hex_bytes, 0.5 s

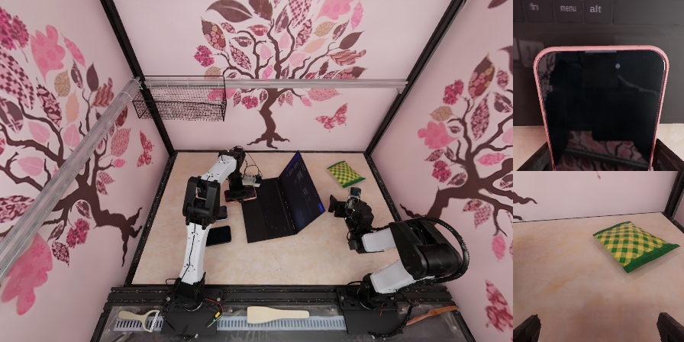R 387 779 497, 6 30 95, 100 3 -7, 93. L -78 823 551, 11 99 -2, 20 -5 -98, 74. Camera 870, 0 77 64, 100 0 0

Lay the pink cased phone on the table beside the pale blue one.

8008008008008008000004AC71C78080080D80D659
